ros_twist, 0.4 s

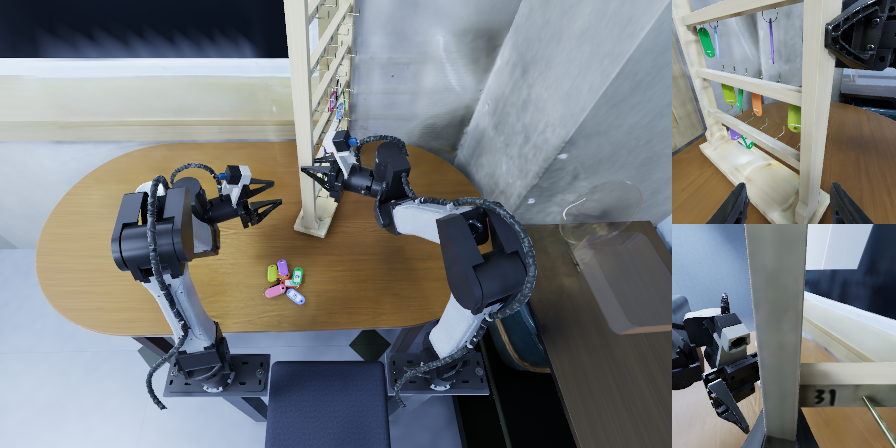R 366 44 244, 31 95 0, 95 -31 0, 14. L 364 128 156, 37 -93 0, -93 -37 -1, 55. Camera -172 5 835, 55 -3 -83, -1 -100 2

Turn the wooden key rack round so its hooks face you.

right_twist: {linear: {x: 0.037, y: 0.055, z: 0.000}, angular: {x: -0.01, y: 0.00, z: -0.43}}
right_gripper: {position: 0.000}
left_twist: {linear: {x: -0.011, y: 0.106, z: 0.011}, angular: {x: 0.00, y: -0.01, z: 0.35}}
left_gripper: {position: 0.056}
